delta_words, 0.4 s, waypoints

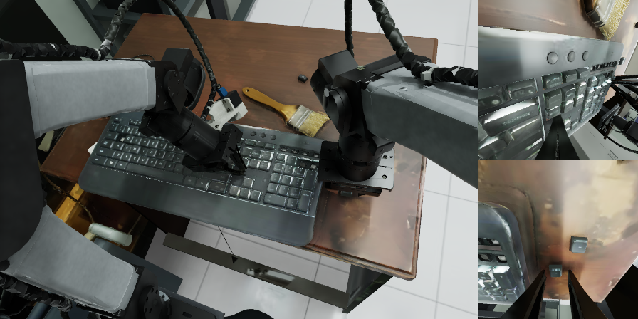R 88 528 219, -1 100 -1, 97 1 -23, 34. L -88 521 265, 51 85 -13, 81 -52 -25, 0. Camera 547, -15 87 48, 98 17 0

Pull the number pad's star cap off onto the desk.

R down 3 away 1 tipaway 1 ccw 1 tipright 1 close 1 L left 4 down 15 near 5 tipnear 1 tipleft 2
